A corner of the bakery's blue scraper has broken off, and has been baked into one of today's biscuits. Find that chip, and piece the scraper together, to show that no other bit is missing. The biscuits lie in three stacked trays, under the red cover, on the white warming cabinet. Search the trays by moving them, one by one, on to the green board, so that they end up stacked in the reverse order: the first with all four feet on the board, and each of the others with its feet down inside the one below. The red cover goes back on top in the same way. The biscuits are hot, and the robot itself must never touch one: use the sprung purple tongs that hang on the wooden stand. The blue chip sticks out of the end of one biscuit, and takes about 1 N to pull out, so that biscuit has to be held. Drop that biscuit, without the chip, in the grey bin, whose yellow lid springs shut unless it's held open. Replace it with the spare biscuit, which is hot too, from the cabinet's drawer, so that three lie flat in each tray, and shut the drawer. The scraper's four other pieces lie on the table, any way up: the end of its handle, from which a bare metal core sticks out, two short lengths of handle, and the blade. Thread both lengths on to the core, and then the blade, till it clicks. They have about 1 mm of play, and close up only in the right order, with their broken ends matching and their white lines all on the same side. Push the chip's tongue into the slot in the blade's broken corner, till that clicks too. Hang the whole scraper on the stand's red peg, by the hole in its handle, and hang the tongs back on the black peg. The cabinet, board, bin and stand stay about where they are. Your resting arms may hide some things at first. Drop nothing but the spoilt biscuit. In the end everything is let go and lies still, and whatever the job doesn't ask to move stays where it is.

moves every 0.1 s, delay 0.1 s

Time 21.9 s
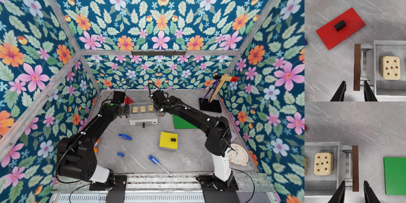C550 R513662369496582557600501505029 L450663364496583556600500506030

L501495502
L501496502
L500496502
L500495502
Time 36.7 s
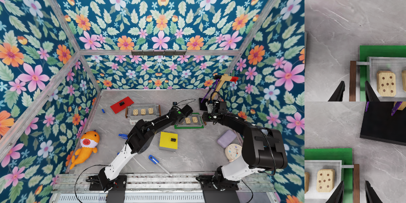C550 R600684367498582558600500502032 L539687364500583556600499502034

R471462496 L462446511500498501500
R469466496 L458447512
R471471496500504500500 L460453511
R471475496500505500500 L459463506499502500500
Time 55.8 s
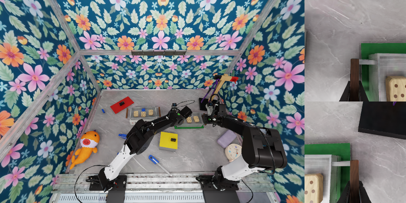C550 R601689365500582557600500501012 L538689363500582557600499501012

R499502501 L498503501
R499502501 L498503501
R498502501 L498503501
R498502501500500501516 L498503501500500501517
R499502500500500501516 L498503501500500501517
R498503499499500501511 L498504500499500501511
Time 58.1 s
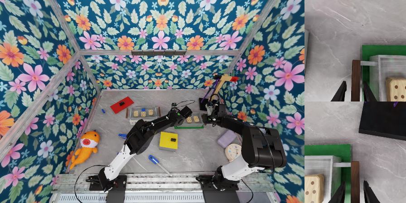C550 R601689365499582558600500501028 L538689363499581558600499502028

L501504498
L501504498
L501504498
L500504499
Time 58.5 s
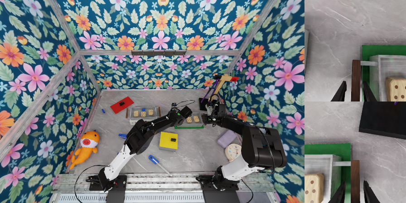C550 R601689365499582557600500501028 L538689363499581558600499502028

L500504499
L501504498
L501504498
L501504498
L501504498
L501504498
L501504498
R501488501 L501493498
R502478500 L501483498
R502468500 L501472499
R502460499 L500467499
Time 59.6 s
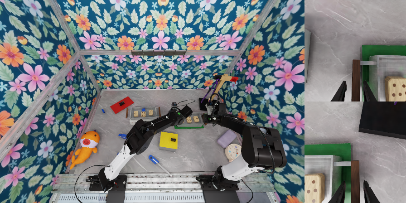C550 R601688365499583556600501501028 L538686363499581558600500502028

R502456499502500500505 L497466496499502501506
R502456498502500500505 L495466494499502501506
R503457499505501499515 L485467489500501501500
R504457501508502499513 L477463485503501500500
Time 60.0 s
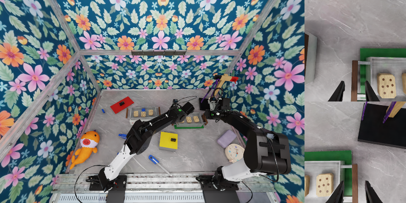C550 R601676367499581558600501500035 L538679363499581558600500502034

R506460506513503499515 L467467481506500499500
R508463512517504498509 L463471481509500498500
R509468514517504498505 L469477487511499496500
R510472517519505498508 L471485490513499496500
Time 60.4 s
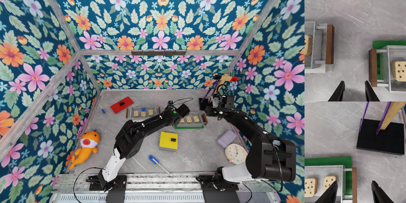C550 R602666369500576566600501499053 L526675356496581558600504502034

R511476517520505498507 L471490492514499495500
R511479516520505497500 L471492491513499496500
R512477518522505497500 L471490493514499495500
R513474520523506497500 L472490495515499494500
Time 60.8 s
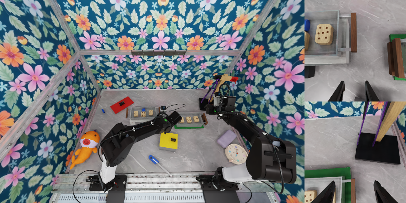C550 R603663374502566575600501496060 L514678349494578563600505503034

R513473520523506497500 L470492494514498495500
R514475522523506497500 L470495494514499495500
R514479522523507497500 L470496495514498495500
R514484521521507497500 L470497496514498495500
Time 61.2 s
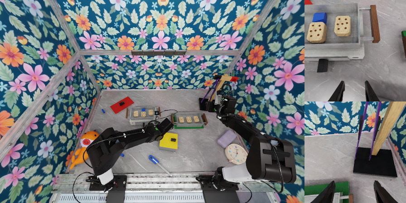C550 R605658379506551586600500493060 L503682344495572569600504503034

R514486521520507497500 L471498498514498495500
R513483521520506497500 L473498500514499495500
R511483520519505497500 L476497501513499496500
R509485514516505498500 L484493504511499496500
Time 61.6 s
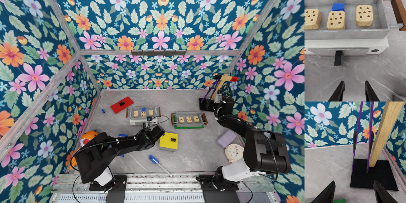C550 R608657386510537592599500489060 L492687340494567574600504504034

R509486513514504498500 L489492507510499495500
R508488512512504498500 L491493508509499495500
R507490511511504498500 L489495507508499496500
R507490510510504499500 L491495507508499497500
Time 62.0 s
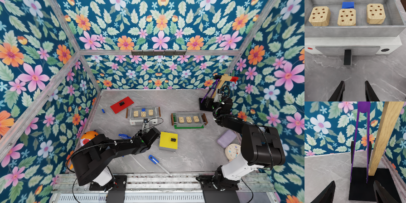C550 R609657390512528595599501487060 L487689339494563577600503505034

R507486510510503499500 L493494507507499497500
R507484510510503499500 L494494506507499497500
R506483510509503498500 L493495505506499498500
R506483510509503498500 L492497504506499498500
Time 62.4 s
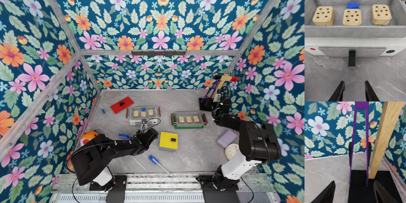C550 R610658393513525596599501486060 L485690340495561579600501505034

R506485508508503498500 L493497505505500498500
R505486506507503499500 L495495504504500498500
R504487503506503499500 L498494504504500499500
R504487502506503499500 L500494503503500499500
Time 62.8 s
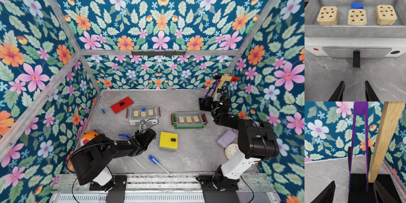C550 R611657395514522597599501486060 L483691341495559580600501506034

R505487502506503499500 L499495502503500499500
R505488502505503499500 L499495502
R505489502505502499500 L499495502
R504489502504502499500 L499496502
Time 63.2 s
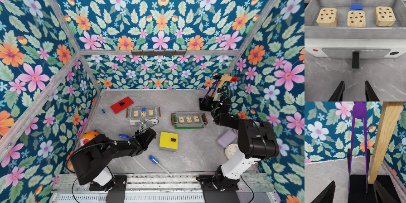C550 R611656395514521597599501485060 L483691341495559581600501505034

R504490502504502499500 L498496501
R503490502504502499500 L498496501
R503490501504502499500 L498496501
R503491501504502499500 L498496501
R503490501504502499500 L498496501
R503491501504502499500 L498496501
R503490501504502499500 L499496502
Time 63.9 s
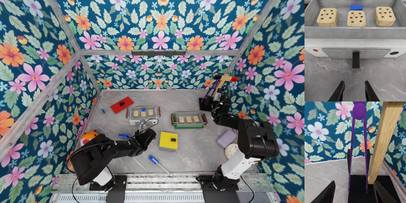C550 R611656395514521597599501485060 L483691341495558581600501505034

R503490501504502499500 L500495502
R503491501504502499500 L500496502
R503490501504502499500 L500496501
R504491501504502499500 L500497501
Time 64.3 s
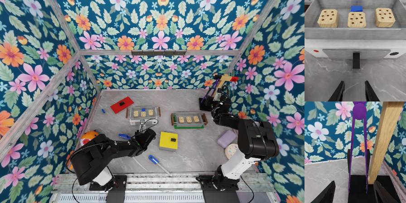C550 R611656395514521597599501485060 L483690341495558582600501505034

R504491501504502499500 L500497501
R503491501504502499500 L500497501
R503490501504502499500 L500497501
R503491501504502499500 L500497501
R503491501504502499500 L500497501
R503491501504502499500
R503490501504502499500
R503491501504502499500
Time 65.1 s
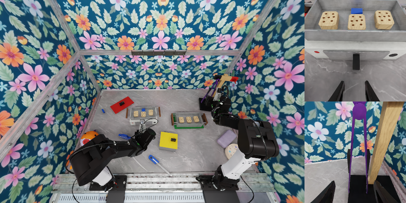C550 R611656395514521597599501485060 L483690341496557582600500505034

R503491501504502499500
R503492501503502499500
R503493501503502499500
R503493501503502499500
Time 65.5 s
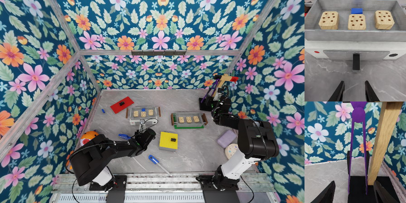C550 R611655395515520597599501485060 L483690341495557582600500505034

R503493501503502499500
R506495511503502499500 L500505508
R508496519503503499500 L500508515
R508496519503503499500 L502509515
R507496516502503499500 L506511515499503499500
R507496513502502500500 L510510514500504498500
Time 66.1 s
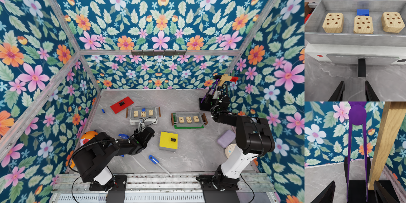C550 R612656400516519597599501484060 L481691345492557582600501508034

R507496514502502500500 L510509514500504498500
R505500511 L510509512499504498500
R500500500500500500500 L500500500500500500500
R500500500 L500500500
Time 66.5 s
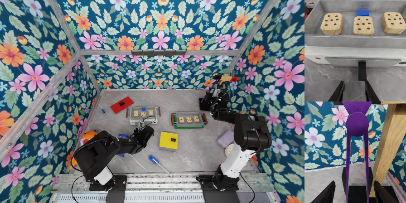C550 R613655404516517597599501484060 L481691346493556582600501508034

L499501498
L499502498
L499502498
L499502498
R501500501 L502502497499501500506
R502500504 L505502497498501500506
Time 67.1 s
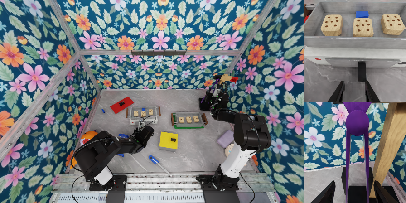C550 R613655404516517597599501484060 L481691346493556583600501508035

R503500506 L507503497498502500506
R504500509 L509502497498502499500
R505502509500501500500 L511502500498502498500
R506503509 L513503501498503498500
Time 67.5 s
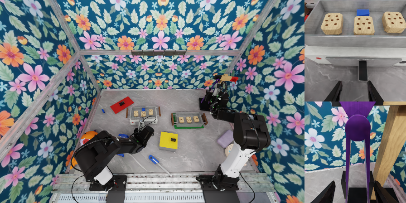C550 R613655406516517597599501484060 L480691346493556582600502508042

R505503506 L512506504498503498500
R505502503 L510510506498503499500
R505502501 L509513508498503499500
R504501501 L509513509498503499500
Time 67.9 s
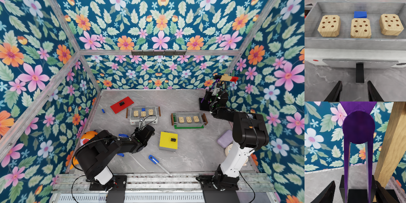C550 R614655407516517597599501484060 L482692347493557582600501507042

R504501501 L508510510499503498500
R504501501 L509508510499503498500
R504501501 L509508509499503498500
R504501501 L509509510499503498500
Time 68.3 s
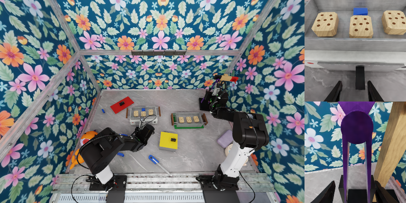C550 R614655407516517597599501483060 L482694349493557582600501507042

R503501501 L508509507499503498500
R502501501 L506508505499502499500
L506506504
L506505504
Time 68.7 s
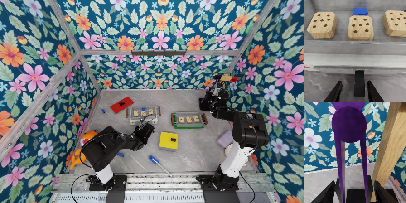C550 R615656408517517597599501483060 L482694351493557582600501507042

L506505503
L506506502
L506506502499502499500
L506506502499502499500
L506506502498502499500
L506507502498502499500
L506507502498502499500
L506507501498502499500
L506507501498503499500
L506507501498503499500
L506508501498503499500
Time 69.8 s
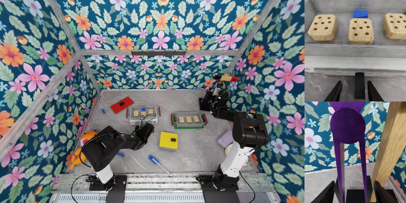C550 R615655408517517597599501483060 L482694352493556582600501508042

L506507501
L506507500
L506507500
L506507500
L506507500
L506507500
L506507500
L505507500
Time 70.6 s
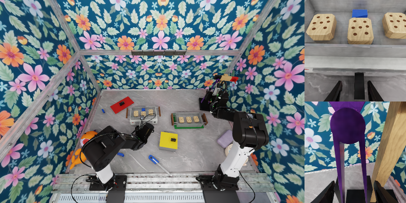C550 R615656408517517597599501483060 L482695352494557582600501507042

L504504501
L504501501
L503499501
L502499502
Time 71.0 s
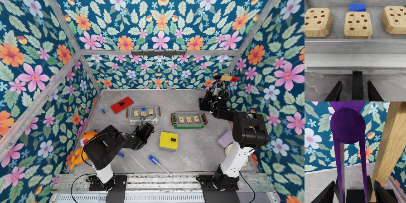C550 R615656408517517597599501483060 L483696352495558581600500505042

L502499501
L502499501
L502499501
R500500500500501499460 L502499501501500500467
R500500500500501499460 L502499501500500500467
R500500500500501499474 L502499501500500500482
R500500500500501500491 L499500501500499501495
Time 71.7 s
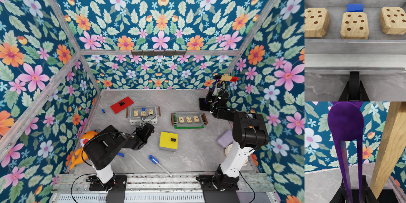C550 R615656408517517597599501483025 L483696352497558581600499505014

R500500500500501500491 L499500501500499501495
R500500500500501500491 L499500501500499501495
R500498500 L498500494
R499496500 L497500487500498501490
R500495500 L496500480
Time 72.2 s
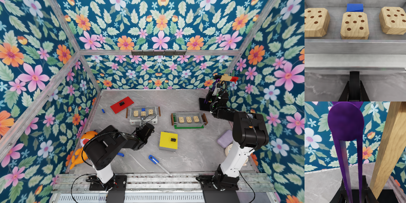C550 R615656408517517597599501483025 L483696352496558581600499505014

R500494500 L495500474
R500494499 L495501469
R499494499 L495500469
R500493499 L495500469
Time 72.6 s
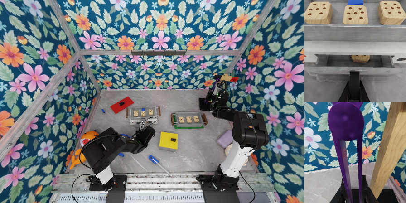C550 R615656408517518597599501483025 L484696346496558582600500506014

R500494499 L495500471
R501494499 L495500478
R500494499 L494500481
R501494499 L494500482
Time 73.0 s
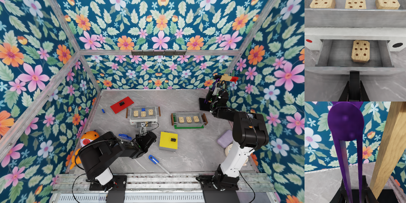C550 R615656408517518597599501483025 L484696339496558582600500506014

R501494499 L494500482
R501494499 L494500483
R500494499 L494500486
R500494499 L496500487
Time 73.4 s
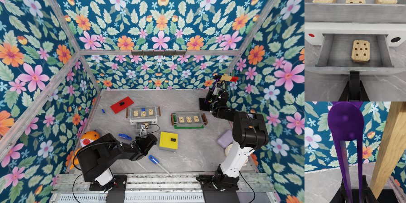C550 R615656408517518597599501483025 L484696336496558582600500506014

R501494499 L499500488500500501490
R501494499 L499500489
R501494499 L499500491
R500494499 L499500492
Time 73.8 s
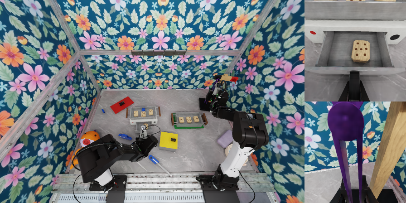C550 R615656408517518597598501482025 L484696334495558582600500506014

R500494499 L498500492
R500494499 L498500493
R500494499 L498500493
R500494499 L498500493
R500494499 L498500493
R500495499 L498500493
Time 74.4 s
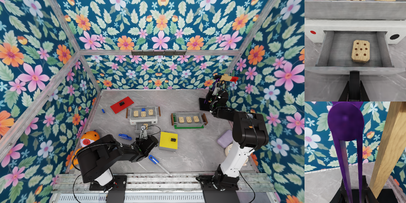C550 R615656408518518597598501482025 L484696334495557582600500506014

R500495499 L498500494
R500495499 L498500496
R500495500 L498500498
R500495500
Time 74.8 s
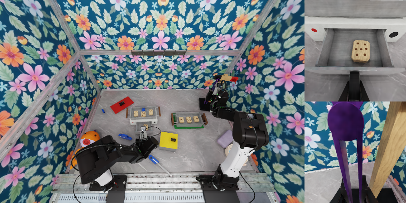C550 R615656408518519597598501482025 L484696332495557582600500506014

R500495500
R500495500
R500495500
R500495500
R499495500
R499495500
R499496500
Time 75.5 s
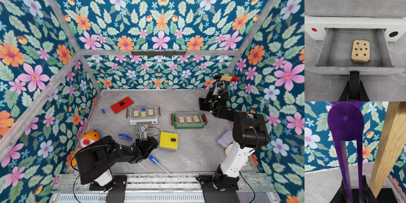C550 R615655408518519597598501481025 L484696332495557582600500506014

R499496500
R498496500
R498497500
R498497500
R498497500
R498497500
R498497500 L500500500500501500523
R498497500 L500500500500500500523
R498498500 L501500500500500500518
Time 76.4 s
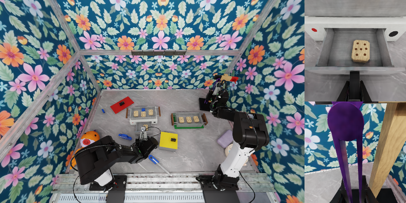C550 R615655408519518597598501481025 L484696332496558582600501505026

R498499500 L501502500
L501501501
L502501502
R499499499 L502492500500499497500
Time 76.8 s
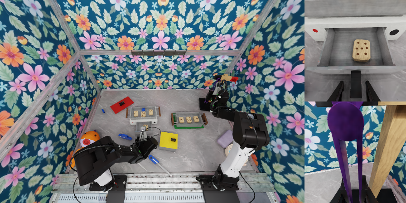C550 R615654408519518597598501481025 L484696332495558581600503504036

R499499498 L503483499500499497500
R498500495 L503474497501499497500
R497501491499499499490 L504472498501498497500
R496502488 L505473497500498497500
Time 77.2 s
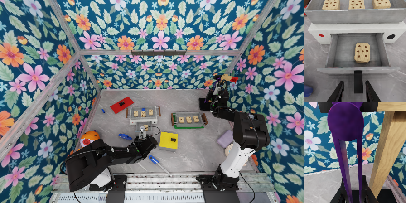C550 R615654407518517597598501481025 L483690331496558582600502504036

R496502486 L504474496500498498500
R496503485498499500490 L500472498500498500500
R495503485 L497469500501498502500
R495503484 L489467505504500507500
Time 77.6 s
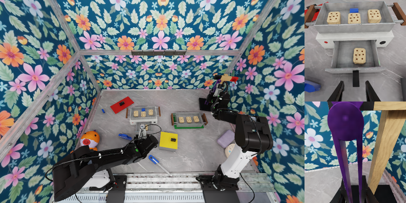C550 R614654403518518597598501482025 L484682330497558581600502502036

R495504482 L483466508506502512500
R490502482500499500490 L478470512508505517500
R485499483 L475473515510506520500
R473492491500499501509 L476479515510507521500
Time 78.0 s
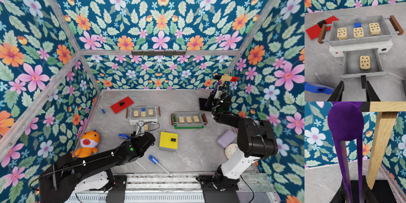C550 R612653397517518597598501483025 L479671331495553585599513498036

R465486497 L478483515510508521500
R469490500498500501500 L486484514509507516500
R470494503496501502514 L489483514509506513500
R472494506495502502500 L491482514509506511500
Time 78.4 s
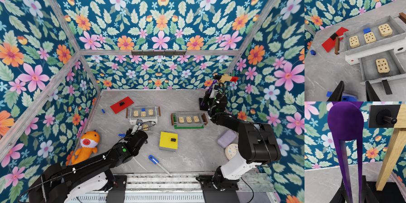C550 R601647396512515598599501487029 L471668334491546588593535491036

R467492507495502502494 L490483515509507511500
R462491506496501502490 L490483515509507511500
R462492504496502502495 L492483514510509510500
R463493503495502502500 L493483514510509510500
